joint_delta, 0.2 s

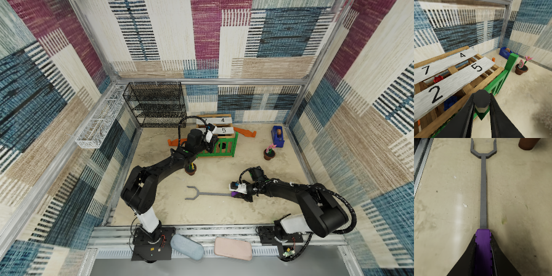R joints 23 81 26 -10 -38 -55, 190 -109 17, 5 69 -72, 100 -7 0, 21. L joints -32 99 69 10 12 4, 433 -4 215, 67 -65 -35, -70 -72 1, 22. Camera -124 30 897, 64 1 -77, -1 -100 -2

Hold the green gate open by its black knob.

R483444519384491473479 L500500500500500500478
